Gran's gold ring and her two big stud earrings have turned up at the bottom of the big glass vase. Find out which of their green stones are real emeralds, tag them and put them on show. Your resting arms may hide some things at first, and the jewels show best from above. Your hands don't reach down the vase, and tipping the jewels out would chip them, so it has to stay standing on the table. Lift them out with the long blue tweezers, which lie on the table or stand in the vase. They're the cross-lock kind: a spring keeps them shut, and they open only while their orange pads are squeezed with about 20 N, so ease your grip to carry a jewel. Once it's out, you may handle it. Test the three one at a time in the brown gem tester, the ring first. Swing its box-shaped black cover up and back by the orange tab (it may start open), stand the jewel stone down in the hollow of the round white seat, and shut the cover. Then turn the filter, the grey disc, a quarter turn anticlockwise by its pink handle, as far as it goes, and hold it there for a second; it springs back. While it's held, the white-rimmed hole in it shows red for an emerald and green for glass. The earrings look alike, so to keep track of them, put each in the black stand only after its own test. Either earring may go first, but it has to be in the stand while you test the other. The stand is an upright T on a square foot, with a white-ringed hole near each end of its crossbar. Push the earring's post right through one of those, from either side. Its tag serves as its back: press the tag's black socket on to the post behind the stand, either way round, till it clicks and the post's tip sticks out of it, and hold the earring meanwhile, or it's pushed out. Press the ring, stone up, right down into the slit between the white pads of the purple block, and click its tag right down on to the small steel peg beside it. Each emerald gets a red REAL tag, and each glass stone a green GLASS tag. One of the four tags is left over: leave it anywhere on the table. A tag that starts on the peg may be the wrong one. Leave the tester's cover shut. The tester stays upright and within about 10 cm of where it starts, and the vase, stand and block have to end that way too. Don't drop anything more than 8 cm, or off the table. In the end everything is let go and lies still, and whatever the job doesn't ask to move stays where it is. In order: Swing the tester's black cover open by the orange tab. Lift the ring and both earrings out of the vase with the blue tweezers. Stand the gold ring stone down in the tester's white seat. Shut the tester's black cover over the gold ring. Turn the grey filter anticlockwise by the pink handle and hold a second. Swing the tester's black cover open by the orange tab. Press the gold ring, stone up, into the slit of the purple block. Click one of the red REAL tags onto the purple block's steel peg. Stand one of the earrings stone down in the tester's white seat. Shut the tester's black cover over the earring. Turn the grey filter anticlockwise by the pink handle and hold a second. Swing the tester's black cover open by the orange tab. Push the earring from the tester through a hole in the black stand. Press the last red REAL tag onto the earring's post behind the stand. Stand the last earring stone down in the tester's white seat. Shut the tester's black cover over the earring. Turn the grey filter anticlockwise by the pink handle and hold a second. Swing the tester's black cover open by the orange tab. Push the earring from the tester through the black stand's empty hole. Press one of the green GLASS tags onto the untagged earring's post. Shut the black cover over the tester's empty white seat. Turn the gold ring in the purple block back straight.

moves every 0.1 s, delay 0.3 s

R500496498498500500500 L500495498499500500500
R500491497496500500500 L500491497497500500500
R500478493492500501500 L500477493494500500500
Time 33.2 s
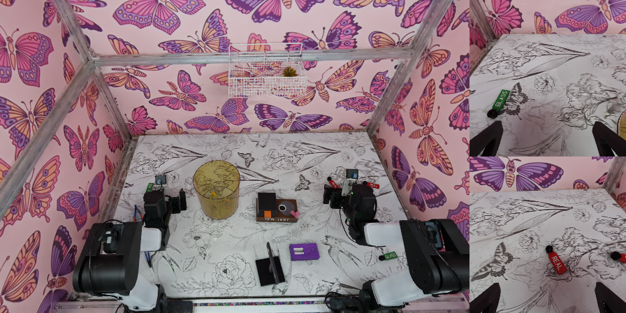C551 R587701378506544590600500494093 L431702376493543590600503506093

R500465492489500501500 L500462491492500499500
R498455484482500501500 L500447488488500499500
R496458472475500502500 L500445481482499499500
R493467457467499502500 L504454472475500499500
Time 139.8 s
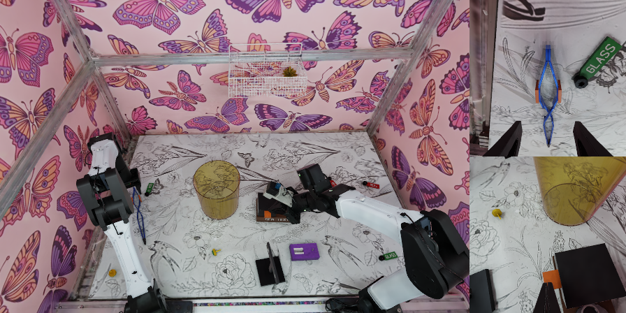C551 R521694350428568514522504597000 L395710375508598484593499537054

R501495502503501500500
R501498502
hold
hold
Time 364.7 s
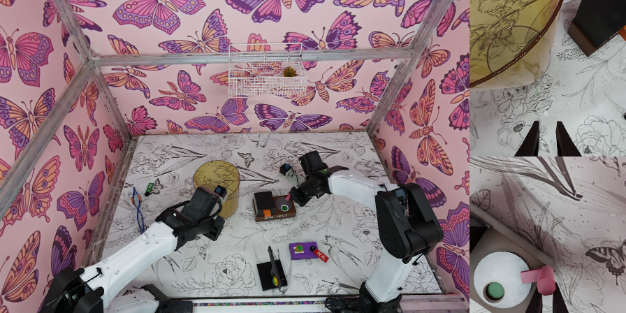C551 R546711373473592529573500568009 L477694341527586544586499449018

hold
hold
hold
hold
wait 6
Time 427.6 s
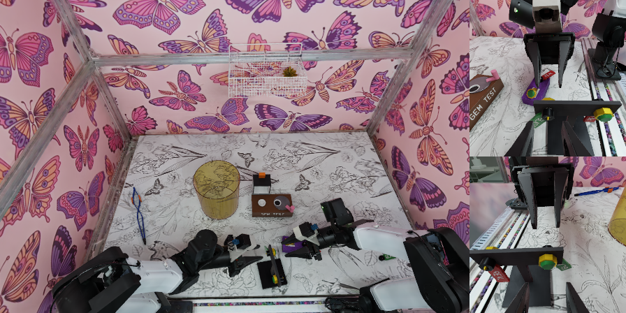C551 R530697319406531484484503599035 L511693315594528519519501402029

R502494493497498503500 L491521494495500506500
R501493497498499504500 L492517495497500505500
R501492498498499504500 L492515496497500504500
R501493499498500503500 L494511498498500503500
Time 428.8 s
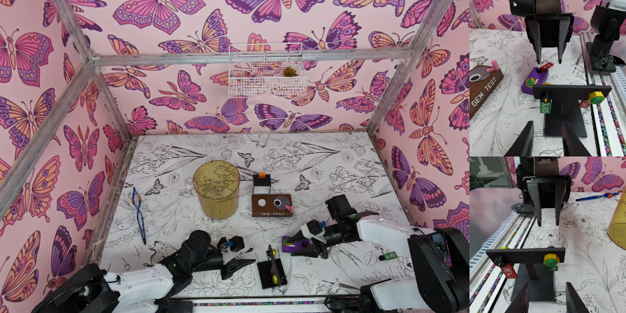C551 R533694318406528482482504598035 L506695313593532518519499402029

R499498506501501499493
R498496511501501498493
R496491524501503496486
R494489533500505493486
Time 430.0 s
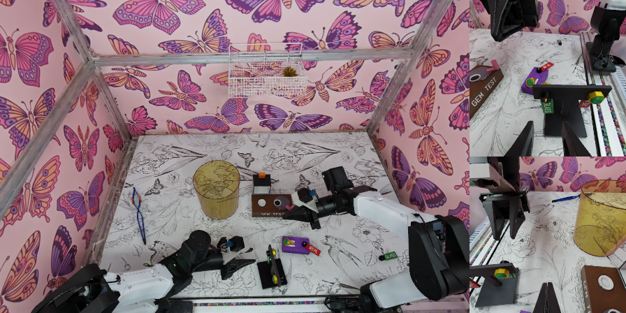C551 R529683340407536492492502600000 L506695313593532518519499402029

R494508531497507488500
R492506540498508487500
R492509544499508487500
R492512544499509487500
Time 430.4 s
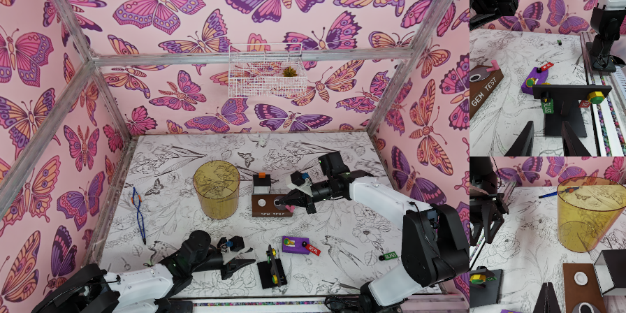C551 R527680351410543497498503600000 L506695313593532518519500402029

R493516545499509487500
R495515530499507489500
R495515531499507489500
R494516532499507489500
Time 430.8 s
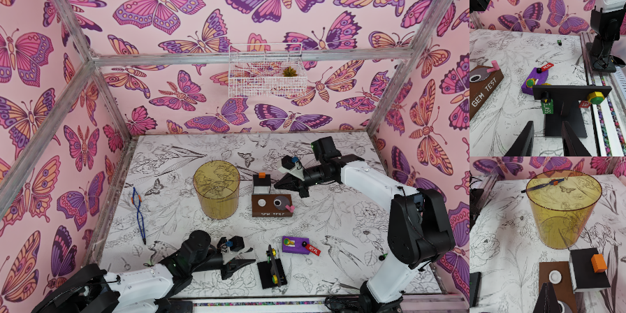C551 R525680365414551503505503600000 L506694313593532518519500402029

R492516538500507489500
R494517530500506490500
R496516524499505491500
R496514521500505492500
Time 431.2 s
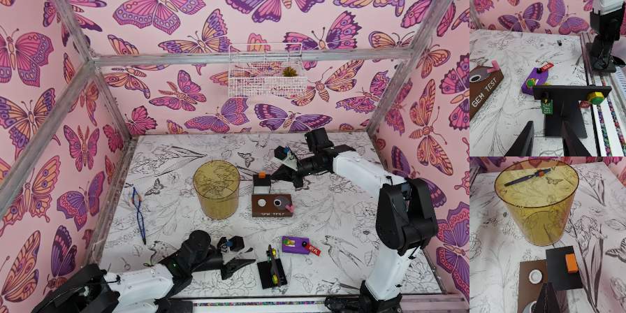C551 R523682376418557507511503599000 L506694313593532518519500402029

R495512520500504492500
R496512517500504493500
R496512514500503493500
R497512511500503494500
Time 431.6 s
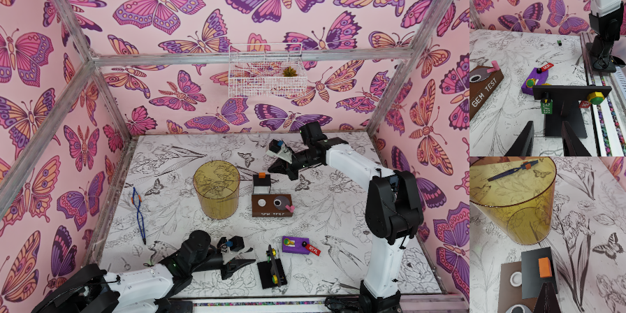C551 R522684384422561511515503599000 L506694313593532518519500402029

R496512511500503494500
R496511511500503494500
R495511512500503495500
R496510510500502495500
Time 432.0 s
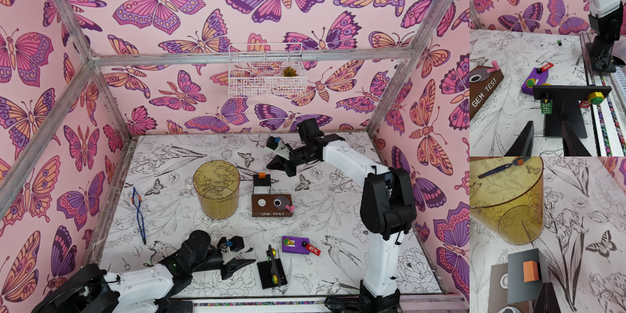C551 R521685388424564512518502598000 L506694313593532518519500402029

R497510507500502495500
R497510504500501496500
R497509503501501496500
R497509502501501496500
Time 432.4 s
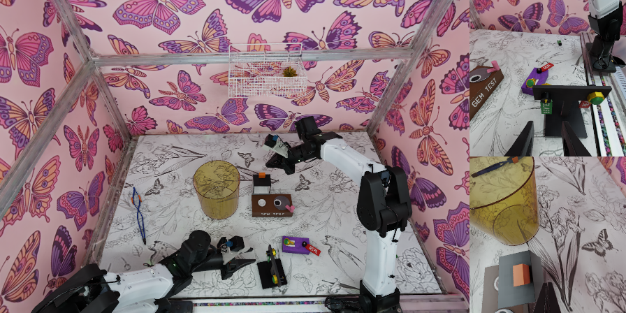C551 R521686391425565513519502598000 L506694313593532518519500402029

R497509503501501496500
R497508502
R499506503
R500502503
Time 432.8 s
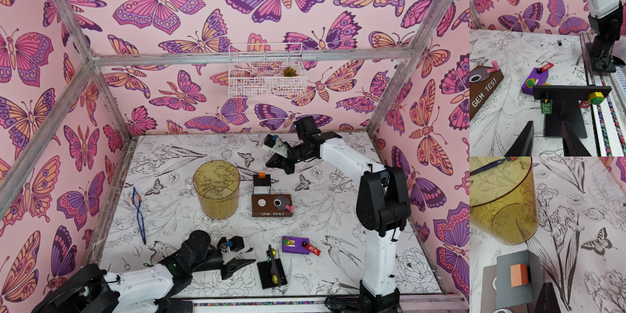C551 R520687391427567514520502598000 L506694313593532518519500402029

R500499503
R499498502
R499498501
R499498501
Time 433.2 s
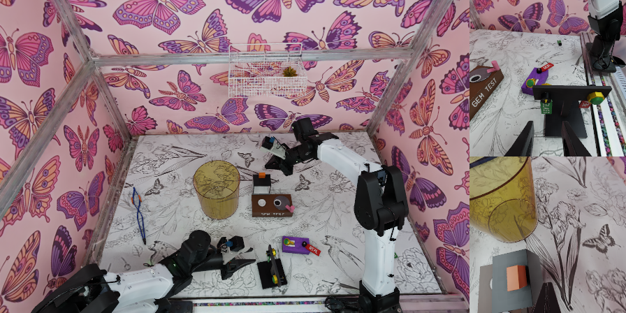C551 R520689391428568514521502598000 L506694313593532518519500402029

hold
hold
hold
R497501500
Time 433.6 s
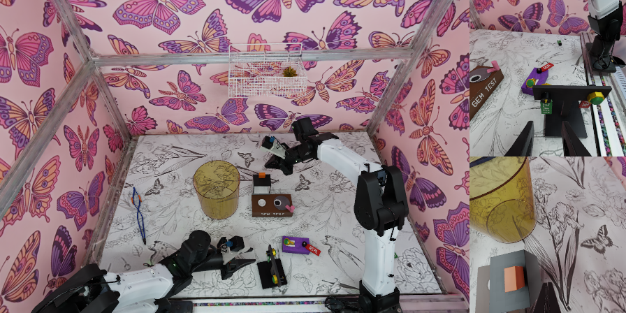C551 R520688392428568515521501598000 L506694313593532518519500402029

R494504500
R489509499
R485514498
R488513494
R493510489
R499505482
R503497476
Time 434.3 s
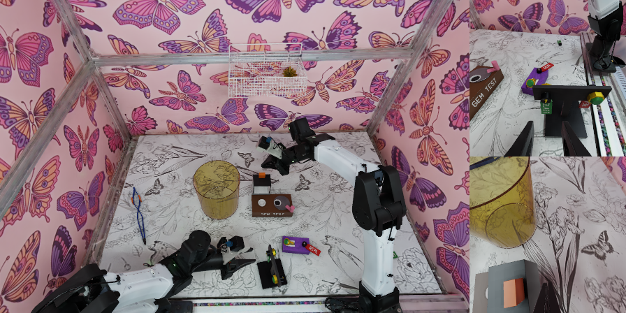C551 R516689392427567515520499598000 L506694313593532518519500402029

R503487470
R502483463
R501489459
R501494459
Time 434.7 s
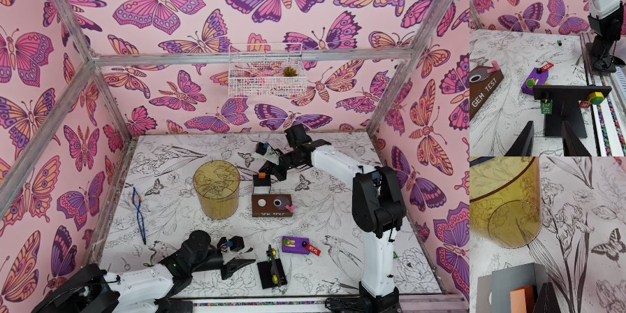C551 R515692388428568514520501598000 L506694313593532518519500402029

R501499460
R501503462
R502508464
R502511466
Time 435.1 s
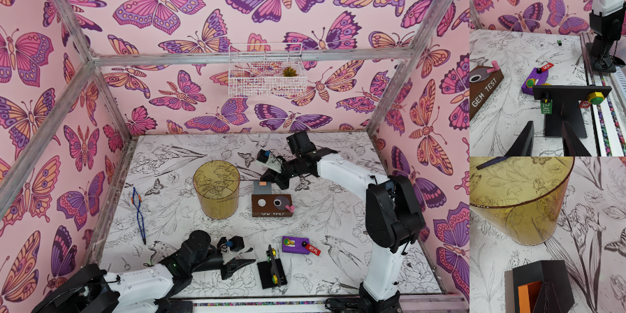C551 R515689375428568514520501598000 L506694313593532518519500402029

R502515470
R503519473
R503518479
R503516483
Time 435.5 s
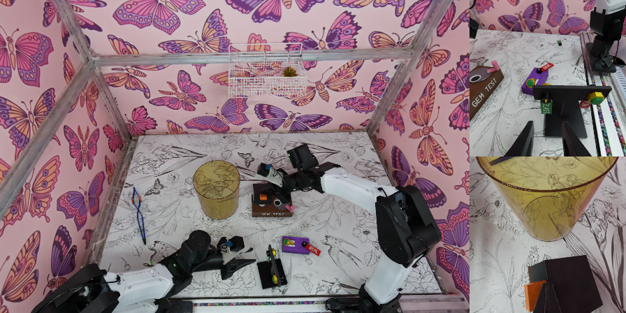C551 R515693363428568513519502598000 L506694313593532518519500402029

R502508490502502501500
R502501495503501501500
R505490496
R508482495
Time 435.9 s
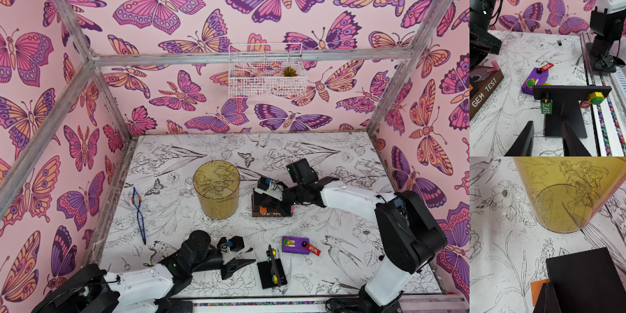C551 R515700357428568512519503598000 L506694313593532518519500402029

R510477495
R510475495
R507481496
R507487497
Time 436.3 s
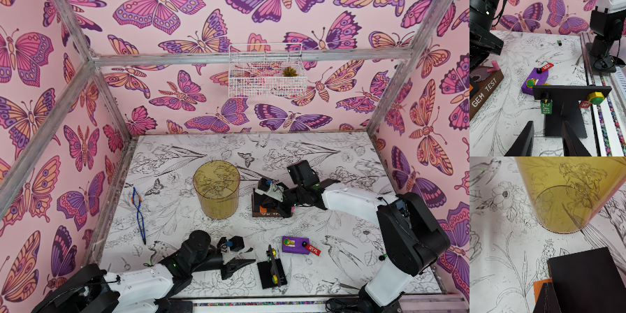C551 R516698357428568513520502598000 L506694313593532518519500402029

R506492497
R506493498
R506492499
R505492500
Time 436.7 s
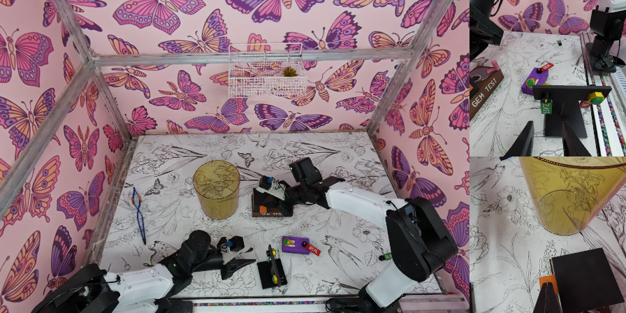C551 R516695356428568513520503598000 L506694313593532518519500402029

R504492500
R502495500
hold
hold
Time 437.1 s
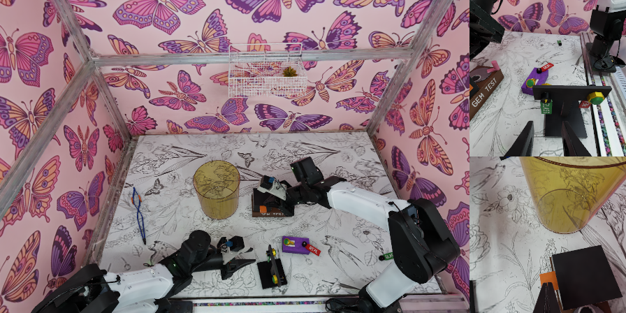C551 R517693356428568514520501598000 L506694313593532518519500402029

hold
hold
R504492499500500501540
R508484498500500501540
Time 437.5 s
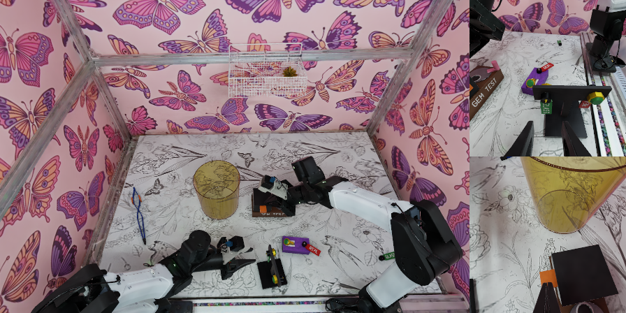C551 R518693355428568514520501598000 L506694313593532518519500402029

R515468496500500501540
R519456494500500501521
R518459492499499500513
R516469489497498500500
R510489488495498499500
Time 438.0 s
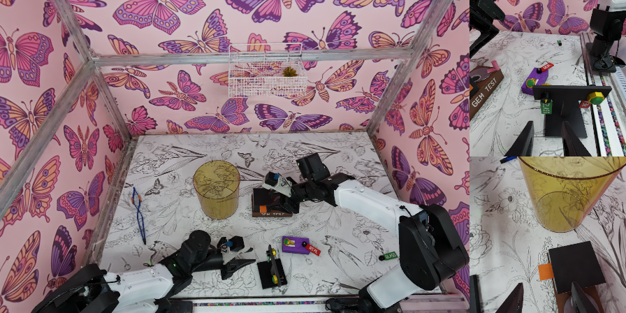C551 R521687356428568516521500598052 L506694313593532518519500402029

R505502489494498498500
R501506491495498499500
R500504494497498500500
R499502497
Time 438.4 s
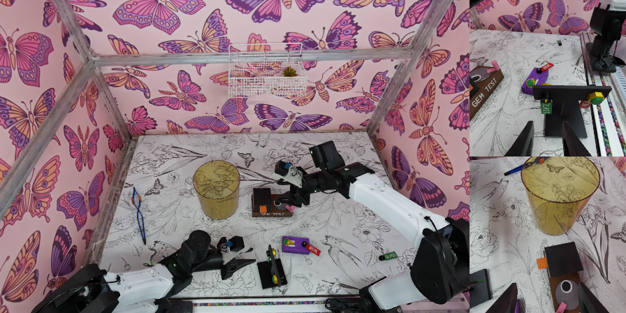C551 R526675356427567517521498598059 L506694313593532518519500402029

R499502498
R499502499
R499502500
R499502500
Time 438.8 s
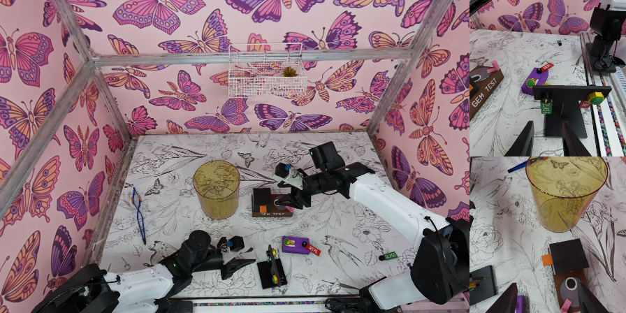C551 R526676354428567514520500598059 L506694313593532518519500402029

R500502500
R500502501
R500502501
R500502501
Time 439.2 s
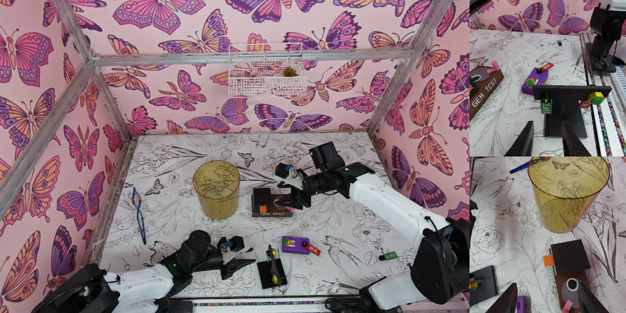C551 R526676354427567514519501598059 L506694313593532518519500402029

hold
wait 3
R501504497499500497478
R502507494499500494478
R505517487498499488488
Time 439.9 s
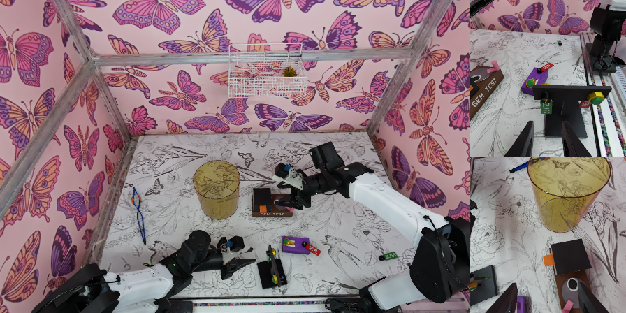C551 R526676354427567514519501598059 L506694313593532518519500402029

R509525481498499481500
R511532475498498476500
R515537471497498472500
R519540470497499470500
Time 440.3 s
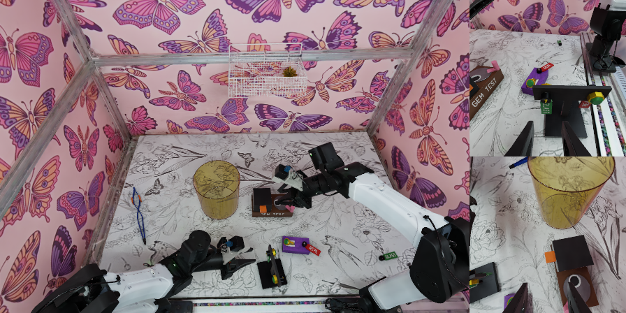C551 R527678352430571512519502598038 L506694313593532518519500402029

R522543469496499469500
R523544469496499469500
R523541471496500470500
R522535477497501474500
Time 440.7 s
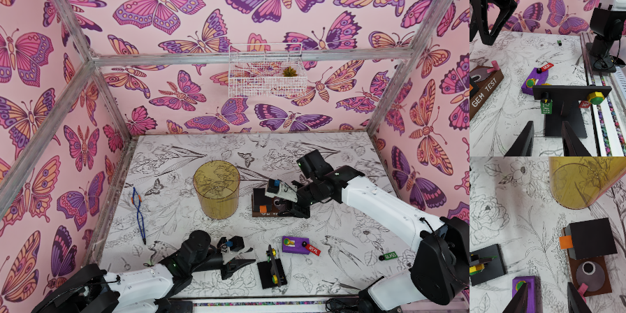C551 R528687344450586508514500599038 L506694313593532518519500402029

R521530480497502478500
R520526483498502481500
R518523484498502483500
R516520485498502484500
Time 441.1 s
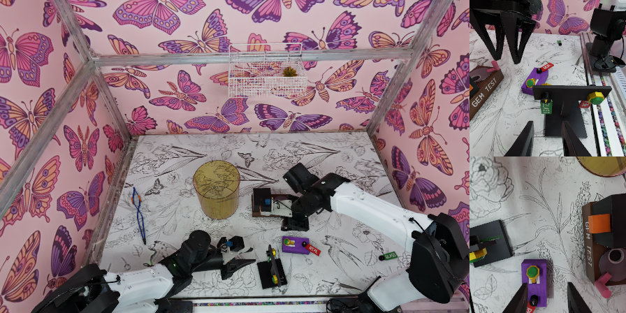C551 R531696337469595504511499599038 L506694313593532518519500402029

R515518487498502486500
R514516488498502488500
R514515488499502489500
R514515488499501489500
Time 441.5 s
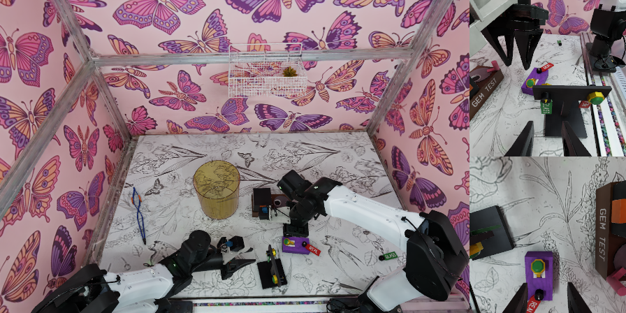C551 R533699334479598503510499599038 L506694313593532518519500402029

R514515487498501488500
R513513489498501489500
R512511491499501491500
R511508492499501493500
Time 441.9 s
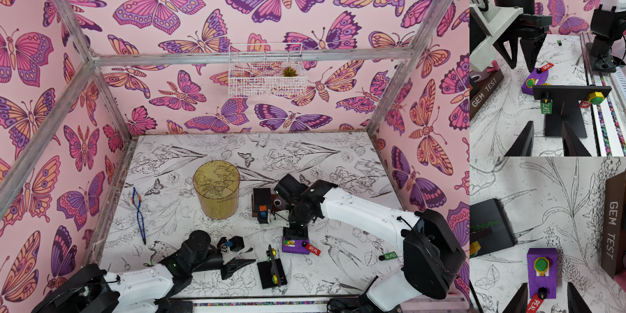C551 R534701333484599503510499599038 L506694313593532518519500402029

R510507493500501494500
R510507493499501494500
R510507493499501494500
R509505494499501495500
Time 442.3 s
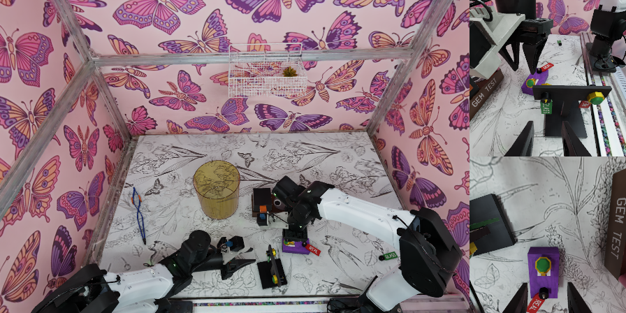C551 R534703332487599502510499599038 L506694313593532518519500402029

R506504496500501496500
R503502498
hold
hold
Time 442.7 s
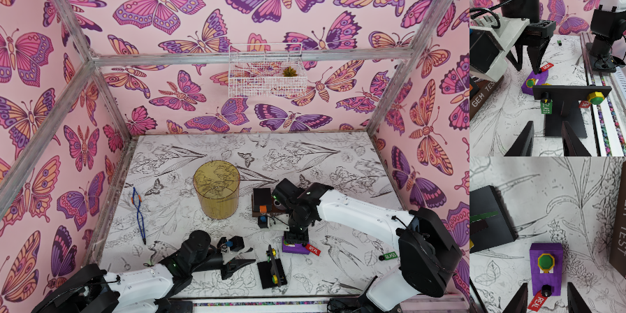C551 R536704331492600502511499599038 L506694313593532518519500402029

hold
hold
R499503500
R499507500
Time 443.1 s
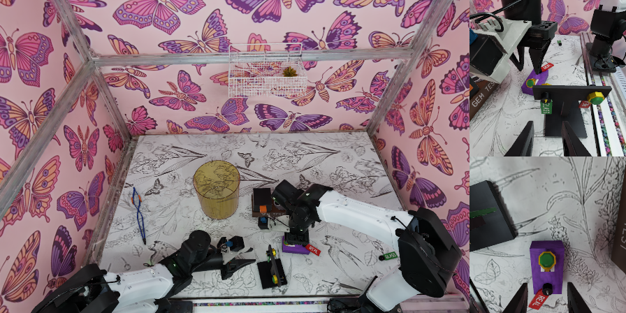C551 R537704330493600502511499599038 L506694313593532518519500402029

R497513500500500501500
R495516501
R493516503
R493510505501500503500
R493508506502500503500
R493507505502500503500
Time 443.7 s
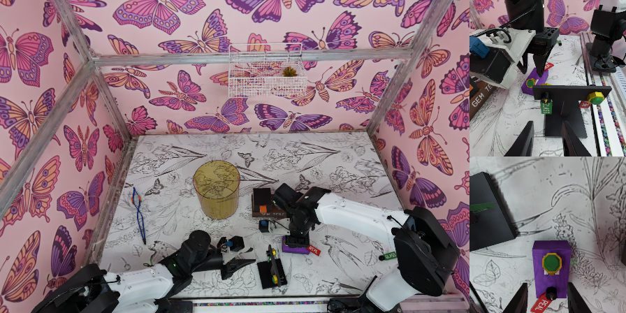C551 R538709329495600500511501599038 L506694313593532518519500402029

R494509504
R494509503
R494508504
R494508504
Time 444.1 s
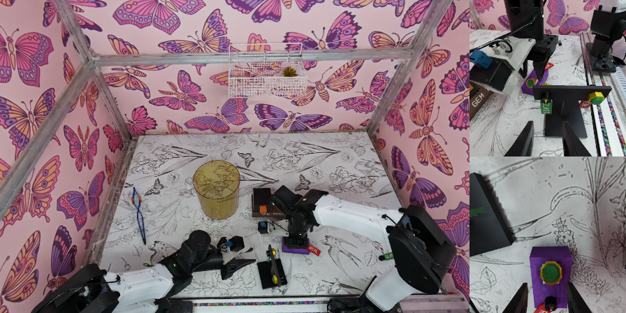C551 R537711329494600501511500599038 L506694313593532518519500402029

R494505504
R495504503
R495502503
R496501502
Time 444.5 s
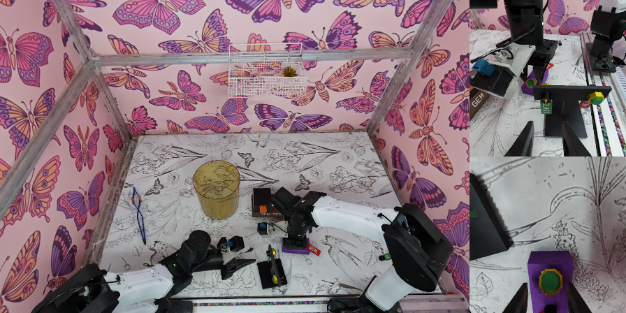C551 R537713330494600501512500599038 L506694313593532518519500402029

R496501502
R496501502
R496501501
R497501501
